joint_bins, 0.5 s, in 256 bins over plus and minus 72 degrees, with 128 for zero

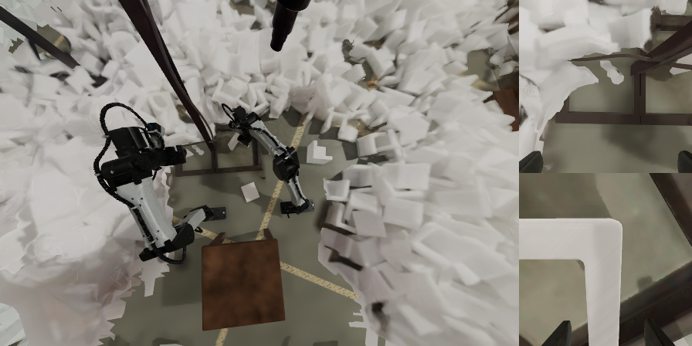R joints 32 136 124 -70 -3 -21, 414 13 81, 8 13 -99, 81 -59 -1, 53. L joints 14 77 98 -84 6 10, 275 308 316, 46 -1 -89, 3 -100 2, 94. Camera 65 -6 894, 17 -5 -98, -8 -100 4

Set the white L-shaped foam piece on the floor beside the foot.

128 128 127 128 128 128 140 128 128 128 128 128 128 255
